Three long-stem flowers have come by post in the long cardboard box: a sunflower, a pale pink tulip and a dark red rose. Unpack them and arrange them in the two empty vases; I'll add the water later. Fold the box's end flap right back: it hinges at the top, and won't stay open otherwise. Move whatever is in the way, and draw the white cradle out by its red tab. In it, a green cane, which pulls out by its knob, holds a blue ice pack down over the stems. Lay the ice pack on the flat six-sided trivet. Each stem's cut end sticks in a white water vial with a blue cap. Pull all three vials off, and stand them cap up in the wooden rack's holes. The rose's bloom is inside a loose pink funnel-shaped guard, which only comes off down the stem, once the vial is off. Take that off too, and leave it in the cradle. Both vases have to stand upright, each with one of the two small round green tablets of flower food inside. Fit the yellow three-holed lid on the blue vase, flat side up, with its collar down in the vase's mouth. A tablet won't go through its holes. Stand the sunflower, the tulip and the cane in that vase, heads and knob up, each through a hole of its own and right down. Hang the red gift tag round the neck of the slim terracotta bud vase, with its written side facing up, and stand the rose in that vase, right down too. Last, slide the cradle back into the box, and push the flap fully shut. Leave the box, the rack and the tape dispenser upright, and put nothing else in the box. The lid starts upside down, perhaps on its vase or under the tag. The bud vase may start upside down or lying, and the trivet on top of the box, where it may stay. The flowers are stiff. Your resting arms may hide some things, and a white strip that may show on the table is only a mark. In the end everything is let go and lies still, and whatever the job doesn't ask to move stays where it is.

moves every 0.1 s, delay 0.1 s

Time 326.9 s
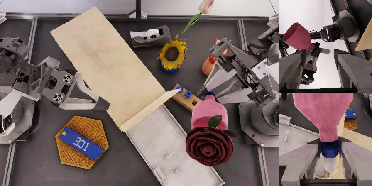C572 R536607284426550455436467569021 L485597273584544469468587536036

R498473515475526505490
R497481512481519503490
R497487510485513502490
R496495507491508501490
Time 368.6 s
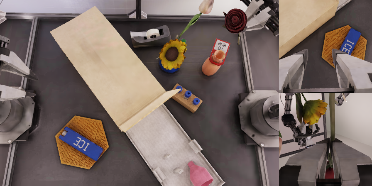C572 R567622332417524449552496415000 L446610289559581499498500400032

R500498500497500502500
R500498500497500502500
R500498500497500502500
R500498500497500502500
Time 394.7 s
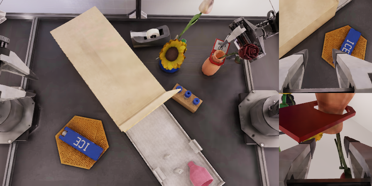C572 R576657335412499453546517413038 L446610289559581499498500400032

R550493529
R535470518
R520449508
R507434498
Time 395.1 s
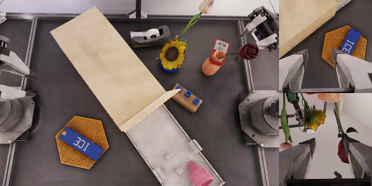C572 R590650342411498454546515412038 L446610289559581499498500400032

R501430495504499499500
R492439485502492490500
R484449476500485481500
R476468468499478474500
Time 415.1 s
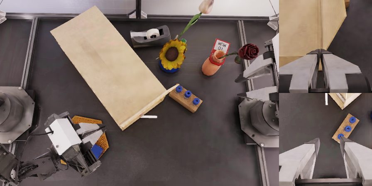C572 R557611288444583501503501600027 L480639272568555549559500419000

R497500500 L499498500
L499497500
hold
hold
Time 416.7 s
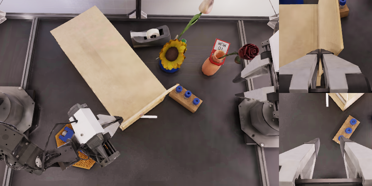C572 R556611288443582501503501600027 L492640276568555549559500419000

L528512471
L525517469
L522523472
L520526476
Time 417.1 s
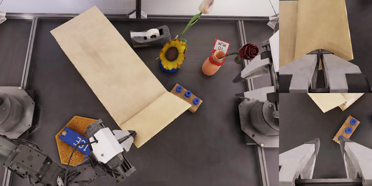C572 R556611288443582501503501600027 L500647266567555549559501419000

L517530482
L514533485
L509536491
L506537494
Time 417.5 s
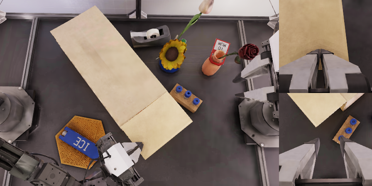C572 R556611288443582501503501600027 L504660261567555550559500419000

L500537501
L495539507
L493534510
L493529511
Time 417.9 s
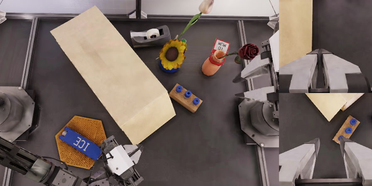C572 R556611288443582501503501600027 L503673262568555548558499419000

L495517509
L498508508
L500503506
L500501505
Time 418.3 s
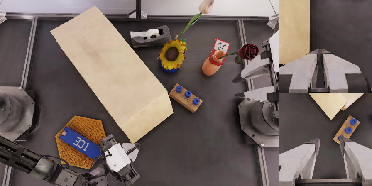C572 R556611288443582501503501600027 L502677263569555548557500418000

L500501505
L500501505
L500501505
L500501505
L500501505
L500501504
L500501503
L499501501
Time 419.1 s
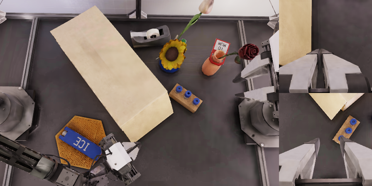C572 R556611288443582501503501600027 L502677264568555549558500419000

hold
hold
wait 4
R493511498500504501473 L490500492
R486523496500509501473 L480501484
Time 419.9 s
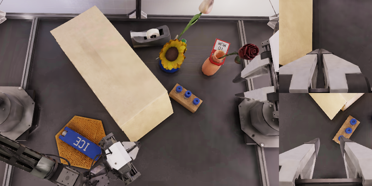C572 R556611289443582501504501600021 L502677264568555549559500419000

R475544491501514501486 L468494478500502501500
R469559488502518500500 L462484475499505501500
R464568487503520500500 L460464493498509503500
R463571487504521501500 L459449512497513506500
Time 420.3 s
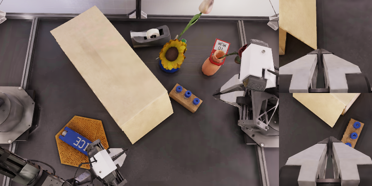C572 R545627285443581515529503595000 L489674258568557546554502416000

R463571488504522501500 L460439525496515507500
R464570489504522501500 L460439528495515507500
R465570489505521501500 L459441528495515508500
R465569489505521501500 L459442527495515508500
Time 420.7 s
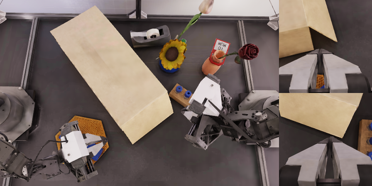C572 R532649282449580531556503583000 L477655267570564532538505408000

R465567489505521501500 L459442526495514508500
R462562488504521502500 L459443526494514508500
R467549497503516502500 L460443525494514508500
R471538506503510502500 L462439523493514507500
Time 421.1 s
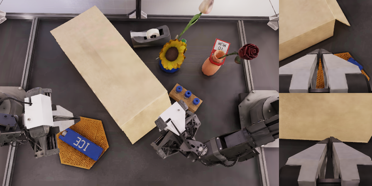C572 R519677278461579548578501562000 L460632280565574516516506402000

R476523515502505502500 L465441521494513507500
R480513521501503502500 L469444519494513506500
R484505521 L478456513495510504500
R487502518 L485467509495506502500
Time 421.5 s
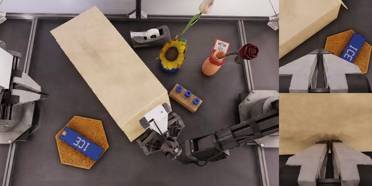C572 R511685283463578551581500558000 L447615289559580504501503400000

R490499514 L495480502497504501500
R492497512 L502488499
R493497511 L506493497
R492496512 L506495497
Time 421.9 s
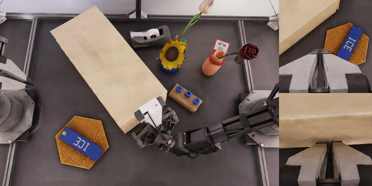C572 R508687287463578551582501558000 L444611290558582500499501400000

R495495509 L507495498
R497494505 L507496497
R499493503 L507496498
R499493504 L507496498
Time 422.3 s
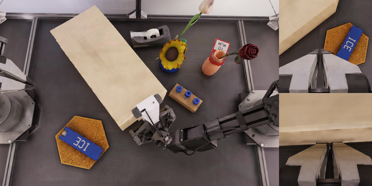C572 R507687288463578551582501558000 L444611290558582500499501400000

R499493504 L507496498
R500493504 L507496498
R499493504 L507496498
R500493504 L507496498
R500493504 L507496498
R499493504 L506496498
R500493504 L504498499
R500493504 L502499499
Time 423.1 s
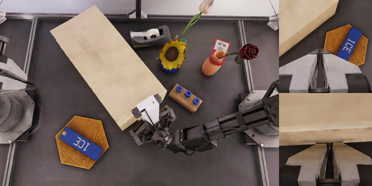C572 R507687288463578551582501558000 L445610289558581500498501400000

R500493504 L502499499
R499493504 L502499499
R499493504 L502499499
R500493504
R500493504
R506487496501500501530 L501500500499500500540
R513482487501499501530 L502500500499500500540
R521470480501497501521 L501499500500500500529
R529462474501494501500 L501499501500499500510
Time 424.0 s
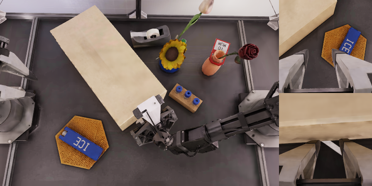C572 R510684285463578551582501558029 L446610289558581499497500400039

R536449486500487500500
R540440499500482499500
R542434509499479500500
R544435511499478500500
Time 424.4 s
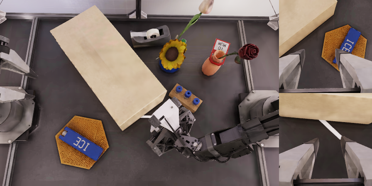C572 R521665281455579542567499574030 L446610289559581499498500400040

R544437512498479500500
R544440512498479499500
R544441512499479498500
R544443512498480498500
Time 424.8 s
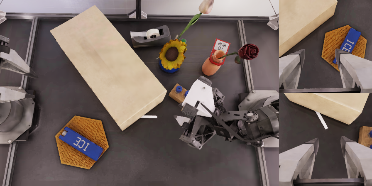C572 R533645284447580528546500589030 L446610289559581499498500400040

R543443510498480498500
R541438509497479499500
R537443507497481500500
R533448507497483500500
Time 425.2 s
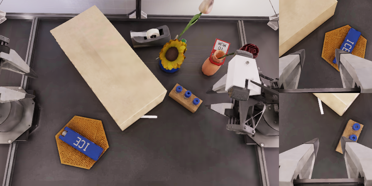C572 R547625287444582512519499598030 L446610289558581499498500400040

R525462504498488500500
R518473502498491500500
R510486500498495499500
R504494500
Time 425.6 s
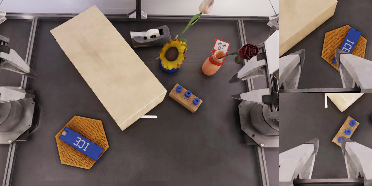C572 R555612289443582502503500600030 L446610289558581499498500400040

hold
hold
hold
hold
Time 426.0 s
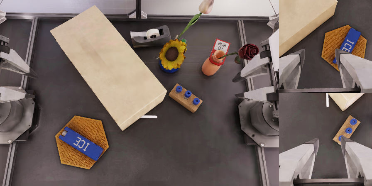C572 R556611289443582500503501600030 L446610289559581499498500400040

hold
hold
hold
hold
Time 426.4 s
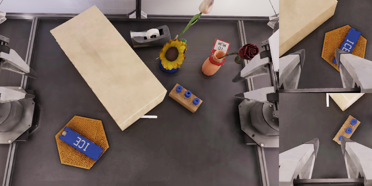C572 R556611288443582500502501600030 L446610289559581499498500400040

hold
hold
hold
hold
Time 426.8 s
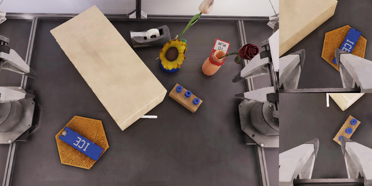C572 R556611288443582500502501600030 L446610289559581499498500400040

hold
hold
hold
hold
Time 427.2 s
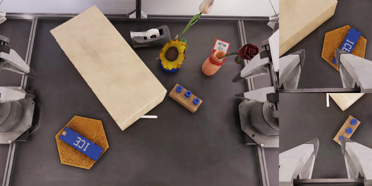C572 R556611288443582500502502600030 L446610289559581499498500400040

done
